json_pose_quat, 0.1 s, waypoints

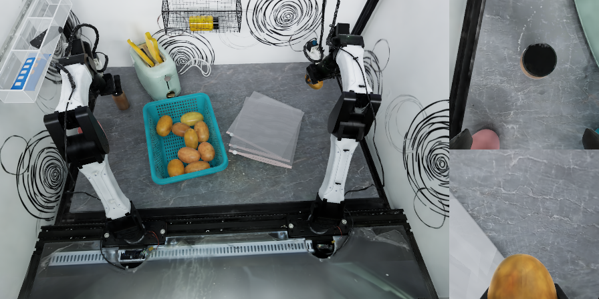R 523 -362 158, 37 11 -92, 34 -94 2, 47. L 479 422 168, 41 9 -91, 20 -98 0, 91. Camera -198 27 901, 49 -3 -87, -5 -100 1
{"right": {"position": [0.523, -0.362, 0.158], "rotation": [0.025, -0.966, -0.170, -0.195], "gripper": 0.047}, "left": {"position": [0.479, 0.422, 0.168], "rotation": [0.022, -0.971, -0.100, -0.214], "gripper": 0.091}}

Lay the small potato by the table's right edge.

{"right": {"position": [0.542, -0.406, 0.114], "rotation": [0.001, -0.969, -0.146, -0.199], "gripper": 0.018}, "left": {"position": [0.478, 0.422, 0.167], "rotation": [0.020, -0.970, -0.101, -0.219]}}
